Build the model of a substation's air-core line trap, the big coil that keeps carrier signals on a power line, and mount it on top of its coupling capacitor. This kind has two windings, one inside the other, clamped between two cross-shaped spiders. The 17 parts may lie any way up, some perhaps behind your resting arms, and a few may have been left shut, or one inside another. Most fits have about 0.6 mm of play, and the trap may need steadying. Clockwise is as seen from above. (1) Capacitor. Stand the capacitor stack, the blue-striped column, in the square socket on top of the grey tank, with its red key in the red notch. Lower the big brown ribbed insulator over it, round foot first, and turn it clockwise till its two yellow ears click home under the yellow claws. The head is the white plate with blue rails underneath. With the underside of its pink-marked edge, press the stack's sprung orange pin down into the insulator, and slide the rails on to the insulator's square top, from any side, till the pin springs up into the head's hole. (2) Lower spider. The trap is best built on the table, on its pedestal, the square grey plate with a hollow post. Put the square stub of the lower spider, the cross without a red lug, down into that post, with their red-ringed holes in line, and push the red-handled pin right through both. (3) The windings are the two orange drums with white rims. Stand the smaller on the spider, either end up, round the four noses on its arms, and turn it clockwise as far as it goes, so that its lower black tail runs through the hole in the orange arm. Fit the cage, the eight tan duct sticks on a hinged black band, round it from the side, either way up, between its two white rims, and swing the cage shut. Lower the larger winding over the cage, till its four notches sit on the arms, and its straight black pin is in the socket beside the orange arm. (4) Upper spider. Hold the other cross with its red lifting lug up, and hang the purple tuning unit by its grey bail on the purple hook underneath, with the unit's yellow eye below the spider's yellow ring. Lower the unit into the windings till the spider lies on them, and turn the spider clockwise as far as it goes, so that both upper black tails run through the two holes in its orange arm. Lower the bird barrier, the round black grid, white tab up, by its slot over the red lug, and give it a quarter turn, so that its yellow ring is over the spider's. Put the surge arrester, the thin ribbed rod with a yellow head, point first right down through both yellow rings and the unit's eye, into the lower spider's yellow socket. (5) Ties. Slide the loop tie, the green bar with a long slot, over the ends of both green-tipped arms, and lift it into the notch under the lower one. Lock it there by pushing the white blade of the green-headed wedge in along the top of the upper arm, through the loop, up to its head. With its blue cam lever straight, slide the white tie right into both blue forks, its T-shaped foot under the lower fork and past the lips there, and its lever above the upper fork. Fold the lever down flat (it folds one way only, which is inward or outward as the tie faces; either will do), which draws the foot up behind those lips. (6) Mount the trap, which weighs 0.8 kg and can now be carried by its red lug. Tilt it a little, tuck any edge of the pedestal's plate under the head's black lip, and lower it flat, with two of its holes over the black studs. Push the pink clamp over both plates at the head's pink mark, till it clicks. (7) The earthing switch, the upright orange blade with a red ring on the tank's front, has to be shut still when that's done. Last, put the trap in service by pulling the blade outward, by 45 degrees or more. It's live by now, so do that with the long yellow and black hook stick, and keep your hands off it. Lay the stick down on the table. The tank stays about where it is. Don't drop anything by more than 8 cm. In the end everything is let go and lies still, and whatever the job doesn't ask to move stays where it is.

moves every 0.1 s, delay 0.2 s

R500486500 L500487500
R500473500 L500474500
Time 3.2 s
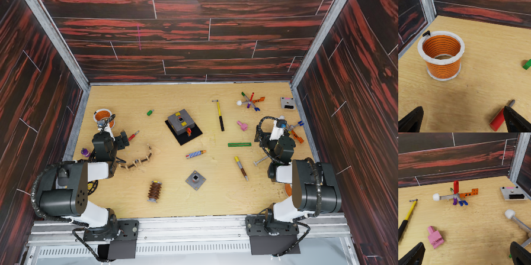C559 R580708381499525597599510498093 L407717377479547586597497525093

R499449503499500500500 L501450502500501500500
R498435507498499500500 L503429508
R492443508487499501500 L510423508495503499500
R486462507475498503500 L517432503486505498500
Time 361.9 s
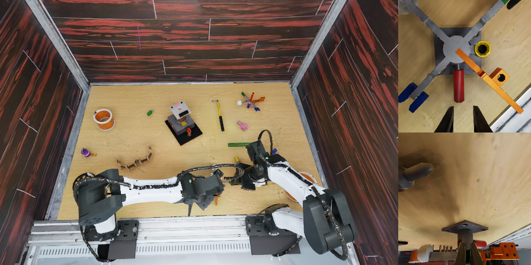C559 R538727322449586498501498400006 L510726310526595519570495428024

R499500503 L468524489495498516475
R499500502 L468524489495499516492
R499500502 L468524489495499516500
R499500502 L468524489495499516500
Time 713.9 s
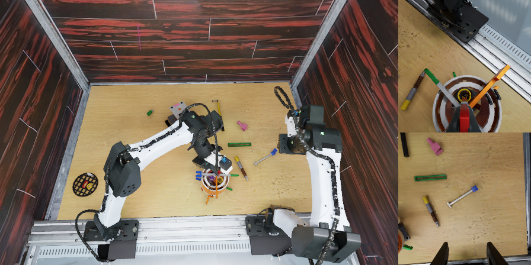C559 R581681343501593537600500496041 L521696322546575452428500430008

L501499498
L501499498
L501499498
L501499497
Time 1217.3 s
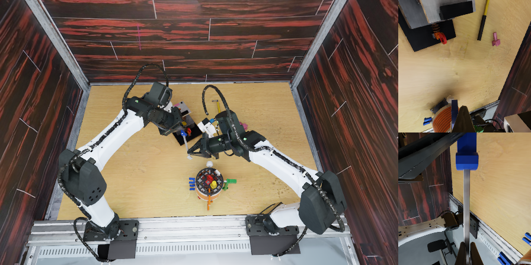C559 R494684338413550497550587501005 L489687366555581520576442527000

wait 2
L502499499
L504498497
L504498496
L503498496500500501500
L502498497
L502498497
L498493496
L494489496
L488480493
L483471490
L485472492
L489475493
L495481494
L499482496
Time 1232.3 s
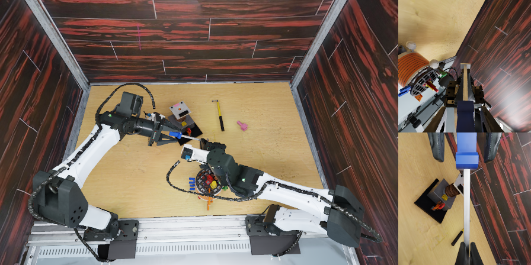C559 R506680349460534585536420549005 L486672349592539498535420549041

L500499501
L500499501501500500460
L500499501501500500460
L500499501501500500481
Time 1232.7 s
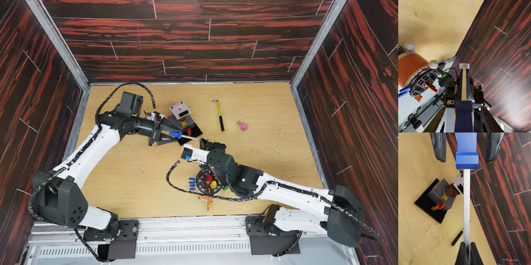C559 R506680349460534585536420549005 L486672349592539498535420549030

L500499501501500500484
L500499501501500500484
L500499501501500500484
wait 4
R500496502501501501496
R501492504502502503496
R501492504502502503514
R501493504502502503514
R500492503502502503511
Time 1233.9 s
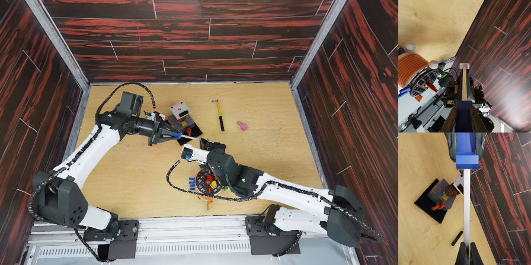C559 R506680349460534585536420549006 L486672349592539498535420548017

R500492503502502503500
R500492504502502503500 L501498500
R501492504502502503500
R502491500502502503500
R504489496502502503500
R507486489502502503500
R511485486502503503500
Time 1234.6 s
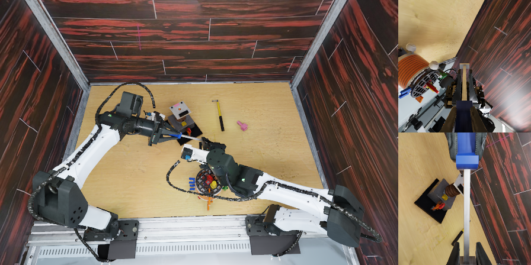C559 R506681349460534585536420549017 L486672349592540499536420548017

R513487488501504502500
R514492491500505501500
R514496493500505500500
R513495493500504500500
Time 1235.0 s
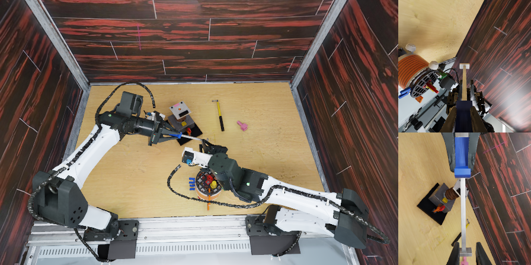C559 R506677344458532585537421548017 L486672349592540499536419547017

R512494493501504501500
R512494494500504501500
R511496494500504501500
R512496494500505501500
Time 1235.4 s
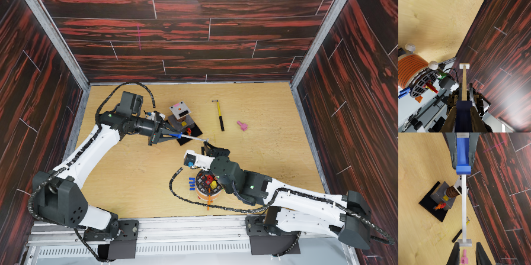C559 R508676342458533585536421549017 L486672349592540499535420548017

R511495497501504501500
R510496499501504501500
R509497502501505501500
R508498502501504500500
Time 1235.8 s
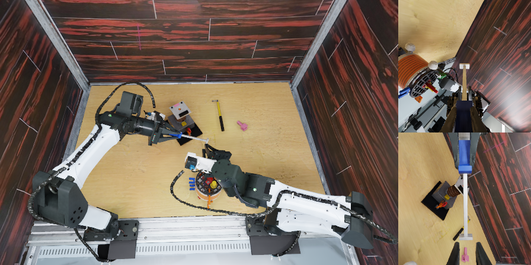C559 R509675339458533585537421549017 L486672349592540499535420548017

R507498502501504500500
R507498502500504500500
R507498502500504500500
R506498502501504501500
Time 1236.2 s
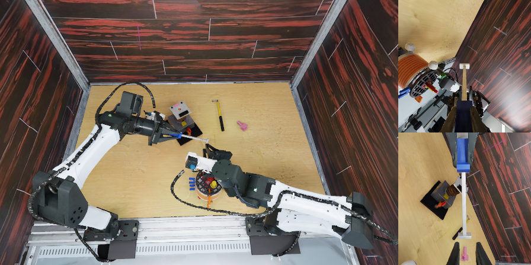C559 R509675339458533585537421549017 L486672349592540499535420548017

R506496502501503501500
R506496502501503501500
R505496502501503501500
R505496502501503501500
R505496502501503501500
R505496502501503501500
R505496502501503501500
R505496502501503501500
R504496501501503502500
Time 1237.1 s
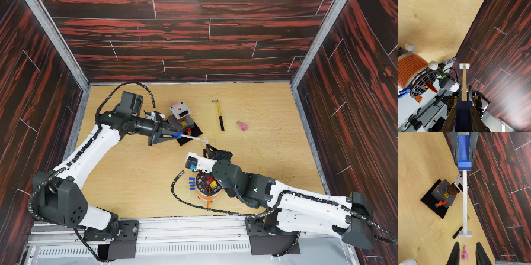C559 R510675339459533585537421549017 L486672349592540499535420548017

R503497501
R502497500
R502497500
R502497500
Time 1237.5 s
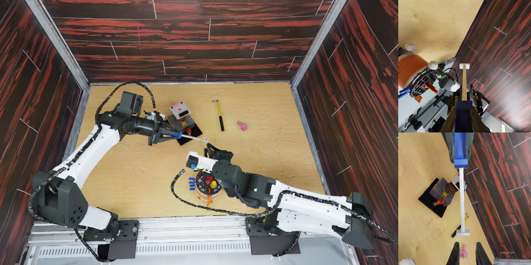C559 R510675340461533586538420547017 L486672349592540499535420548017

R501498500
R501498500
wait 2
R498489493499499498500 L501487503
R494479487499498496500 L502475507
R490476482499496492500 L503464509500500501490
R490480482499495489500 L502466508498500502490
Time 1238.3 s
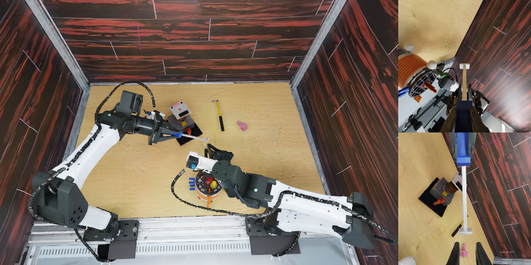C559 R510674339461533586537420548017 L486669350592539500535418546017

R491493482498495484500 L501472505495500504490
R496502488498497485500 L500490502493500505490
R496504489498497484500 L497490498497501506490
R496504489499496483500 L495488495500502508490
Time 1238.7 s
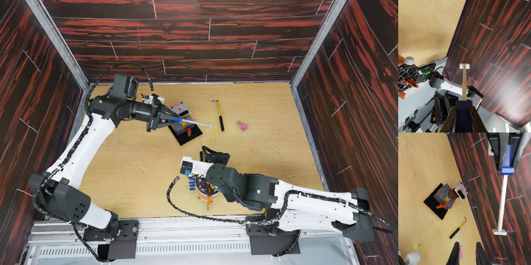C559 R505667332457537583528418550017 L487651353593537502533415540017

R493502486499495482500 L495478496503502509490
R491505482500493479500 L492481492509503511490
R491507481501491476500 L488492488512504514490
R491511480502490473500 L485510487514505517490
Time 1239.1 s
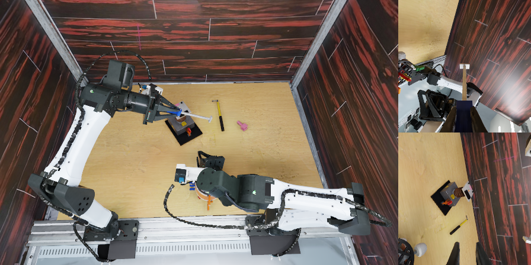C559 R503667328458544580513416553017 L487639352592538502535413533017

R492512480503489471500 L485520490515506519490
R494513481504489470500 L485529493516507520490
R495513482505489470500 L484531494518508520490
R497514483506489470500 L483533495519509520490
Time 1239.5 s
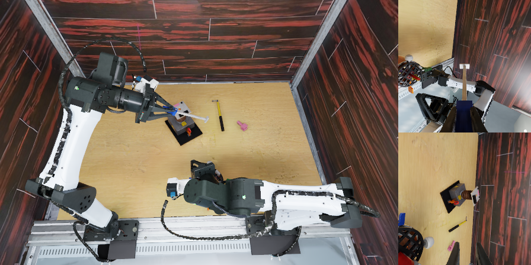C559 R497670320460552575489416552017 L484634346589546504545412515017

R498514484506488470500 L482533495520510520490
R499515484507488470500 L481534493520511520490
R499514485507488469500 L480535491520512520490
R499515486508488469500 L480537492520514520490
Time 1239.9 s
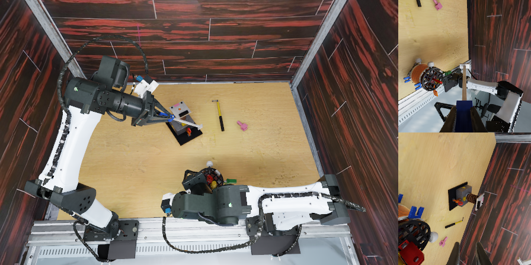C559 R494674314464559573462420546017 L481639344582558506558419494017

R500515487508488469500 L479538493519514521490
R502516488508487469500 L479540494518515521490
R503516488508487469500 L478541493518516521490
R503516489508487469500 L476541493517517521490
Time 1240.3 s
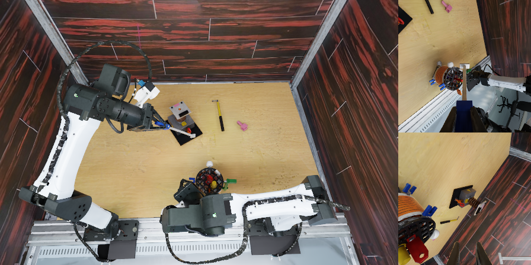C559 R491679308470563572439430536017 L477646341573568508567431471017

R503517490509487469500 L476541493517518521490
R504518492509487468500 L476541493516519522490
R504519494509486468500 L476542493515519522490
R505520496508486467500 L475542493514520522490
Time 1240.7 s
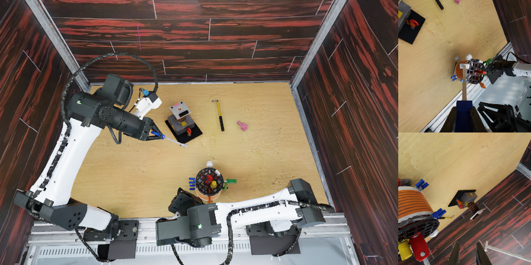C559 R489684303476565572420445524017 L472656337563577507570448451017

R505521498508486467500 L474542493513521521490
R506523502508487467500 L475541493512522521490
R508525506507488467500 L476541493511522521490
R509525511506489469500 L477541492510523521490
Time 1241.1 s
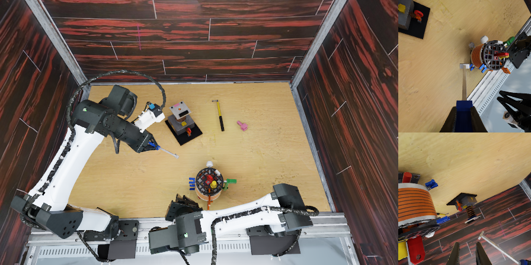C559 R488691300483566573407464512017 L467666333551586505565465432017

R511524516505490471500 L476541492509523521490
R512521518504492475500 L477540491508523521490
R513520520503494479500 L478539491507523521490
R511515514503496483500 L481538491506524521490
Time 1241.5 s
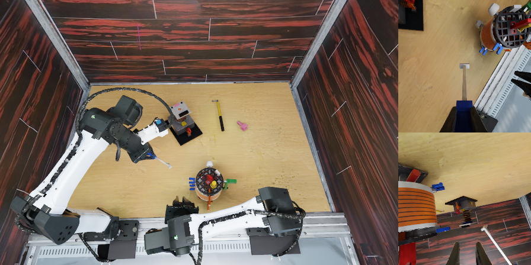C559 R487698302490566574401483502017 L463676330539592502552480417017

R510511509502496486500 L483538492506524521490
R509508505502497488500 L489537492505524521490
R510507505502497488500 L493536492504524521490
R511506505502498488500 L505533493503522520490
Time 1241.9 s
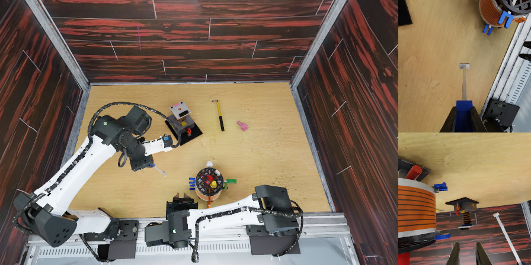C559 R488701305492566575401490499017 L462685326525597500532491406017

R511506505502498488500 L515534494501519520490
R511506505502498489500 L515531496501514518490
R511506505502498489500 L518525497501509515490
R511506505502499489500 L522518498503505512490
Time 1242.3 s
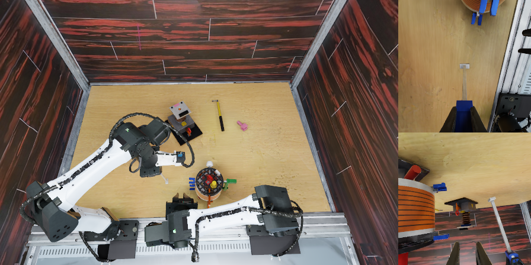C559 R487701305492566574401490498017 L468693322513599497509496400017

R512506505502499489500 L521514499503502510490
R512506505502499489500 L520513498503500509490
R512506505502499489500 L514512498502498508490
R512506505502499489500 L507510500502497508490
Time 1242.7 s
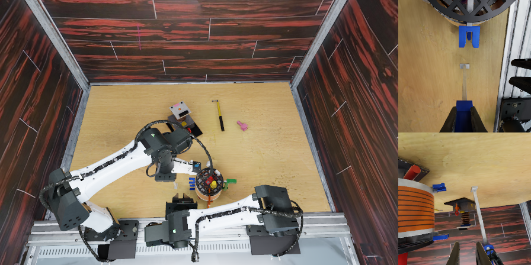C559 R487701305492566574401490498017 L479697319507600497498497400017

R512506505502499489500 L503510501502497508490
R512505504502499489500 L501510501502497508490
R510504503502499491500 L502510501502497508490
R506501502502499494500 L502510501502497508490
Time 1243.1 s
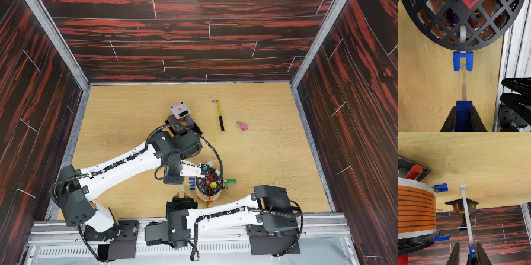C559 R488702305494566575400493498017 L485697318507600497498497400017

R504500502502499496500 L501509503502497508490
R504499502501499497500 L499509504502497508490
R503499502501499497500 L499509505502498508490
R503499502 L498509504502498508490
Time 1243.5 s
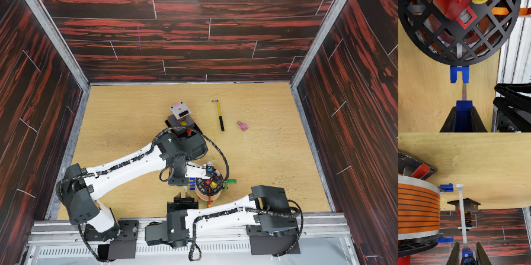C559 R489703306496566575400497498017 L489698317507600497498497400017

R503499501 L497509504502498508490
R503499501 L494509504502498509490
R503499501 L492509505501498509490
R503499501 L490509505501498509490
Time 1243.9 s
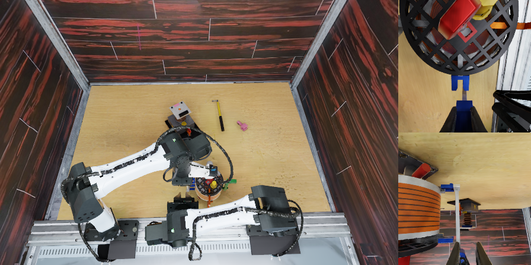C559 R489703306497566575400498497017 L491698317507600498498498400017

R503499501 L488510504501498509490
R502499501 L487510503501498509490
R501498501 L487510503501498509490
L487510503501498509490
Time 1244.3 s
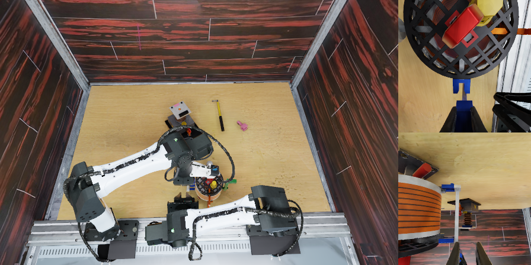C559 R490703306497566575400499497017 L492698317508600498498498400017

L487510504501498509490
L487510503501498509490
L488509503501499508490
L489508502501499507490
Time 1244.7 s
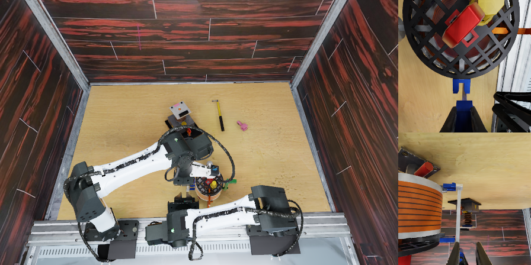C559 R490703306498565576400500497017 L492698317507600498499498400017

L489507502501499507490
L489508502501499507490
L489508502501499507490
L489508502501499507490
L489507502501499507490
L489507502500499507490
L490507501500499507490
L491507501500499506490
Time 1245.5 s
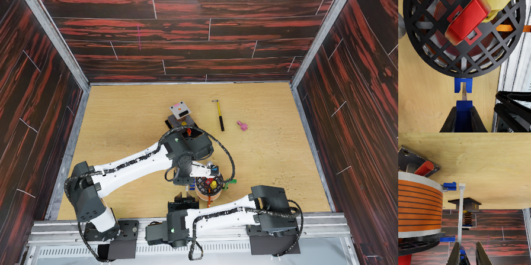C559 R490703306498565576400500497017 L492698318505600499499499400017

L492506501500499505490
L492505501500499505490
L492505501500499505490
L492505501500499505490
L493505501500499505490
L493505501500499505490
L494505501500499504490
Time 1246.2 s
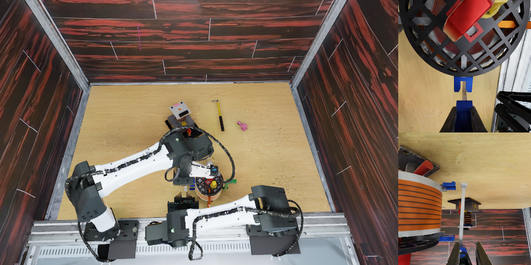C559 R490703306497565576400500497017 L491699318504600498499498400017

L495504501500500503490
L495503501
L495503500
L495503500
L495503500
L495503500
L495503501
L495503500
L496503500
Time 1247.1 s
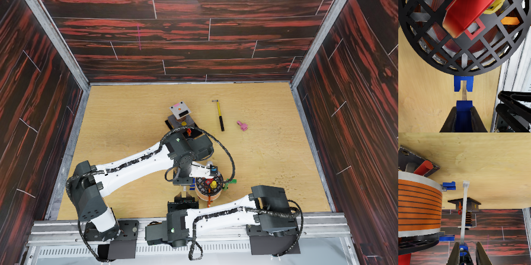C559 R490703306497565576400500497018 L490699318502600498500498400017

L497503500
L497503500
L497503499
L497503500
L497503500
L497503500
L497503499
L497503500
L497503500
L497503500
L498503499
L498503499
L498503499
L497503500
L497503500
L497503499
L498503499
L498503499
L498503499
L498503499
L498503500
L498503500
L498503500
L498502499
L498502499
L498502499
L498502499
L498502499
L498502499
hold
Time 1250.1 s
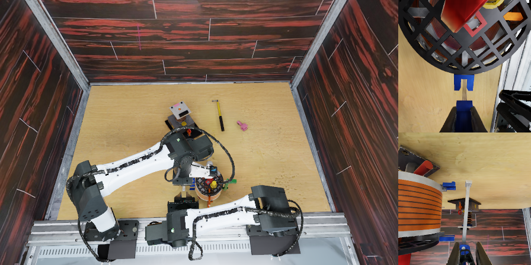C559 R490703306497565576400500497018 L490700318501600498500498400017

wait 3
L502500501
L504500501501501500490
L506499501502502500490
L507498502502502499490
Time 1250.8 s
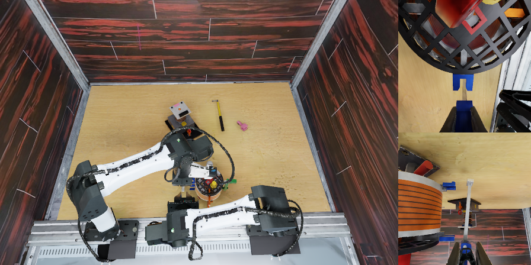C559 R490703306497565576400500497018 L489700317500600498500498400017

L509497502502502499490
L509496503503502498490
L509495503503502498490
L509493502502502497490
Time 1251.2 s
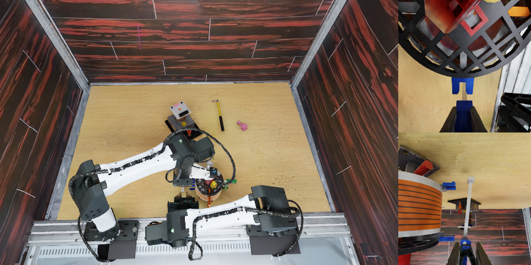C559 R490703306497565576400500497018 L490701317498600498499498400017

L508493503502501497490
L508493503502501497490
L508494503502501497490
L508494502502501497490
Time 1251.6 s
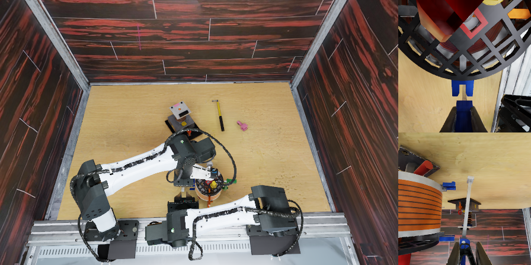C559 R490703306497565576400500497018 L490701317497600499498499400017

L508494502502501497490
L508494502501501497490
L507494503501501497490
L507494503501501497490
L507493503502501497490
L507493503501501497490
L507493503501501497490
L507493503502501497490
L507494502501501497490
L507494502501501497490
L507494502501501497490
L507494502501501497490
L507494502501501497490
L506495502501501497490
L504496501
L502498500
L502499500
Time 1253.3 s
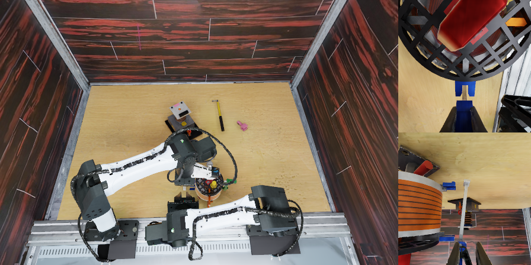C559 R490703306497565576400500497018 L491700318499600500498500400017

L502499500
L502499500
L502499500
L502499500
L503498499
L503498498
L502498498
L502498499
L501498500
L501498500
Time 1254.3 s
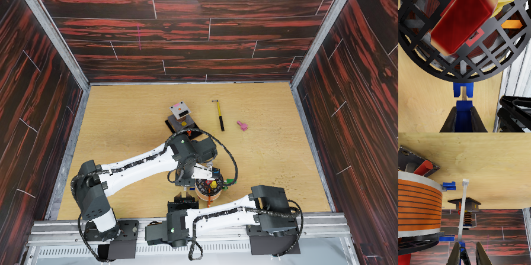C559 R490703306497565576400500497018 L492700318499600500497500400017

L501498500
L501498500
L501498500
L501498500
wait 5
L502499500
L503499500
L504499500
L504500500
L503502500
L502504500
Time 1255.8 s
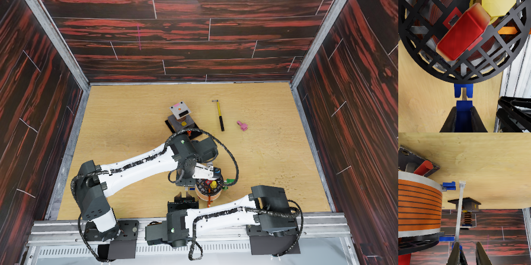C559 R490703306497565576400500497018 L493699318501600501496501400017

L502505500
L502506500498499502490
L502507499498499502490
L502507499498499503490
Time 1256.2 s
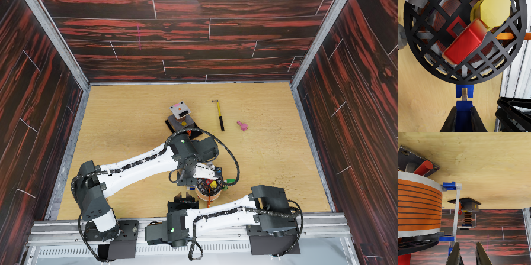C559 R490703306497565576400500497018 L494698318502600502497502400017

L502507499498499503490
L501507499498499502490
L499507499498499502490
L499506499498499502490
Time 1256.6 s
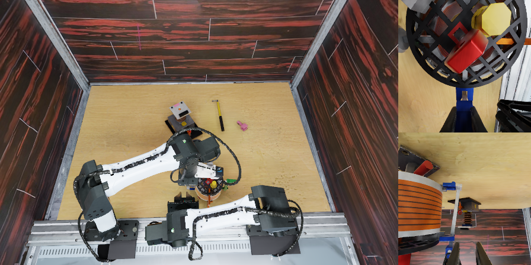C559 R490703306497565576400500497018 L495698318502600502497502400017

L499506499498500502490
L499506499498500502490
L499506499498500502490
L499506499498500502490
L499506499498500502490
L499506499
L499505499
L498503499
L498502499
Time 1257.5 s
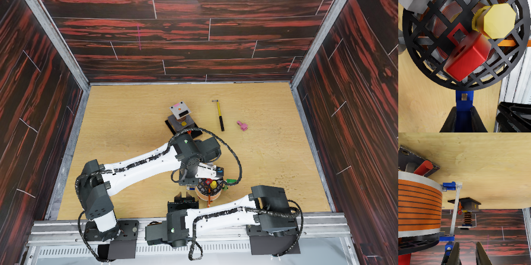C559 R490703306497565576400500497018 L495699318501600501497501400017

L498502499
L498502498
L498502499
L498502499
L498502499
L499502498
L498502498
L498502499
L498502499
L498502499
L499502498
L499502498
L499502499
L500502499
L501501499
L502501499
L502501500500500501490
L503500500
L503499500
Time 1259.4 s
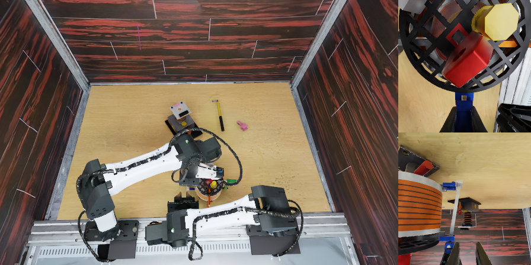C559 R490703306497565576400500497018 L495700318500600501497501400017

L504498500
L503498500
L504498500
L503498500
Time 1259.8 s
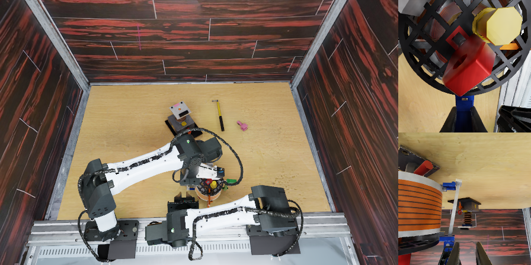C559 R490703306497565576400500497018 L496700318500600500497500400017

L502497500
L502498500
L501498500
L501498500
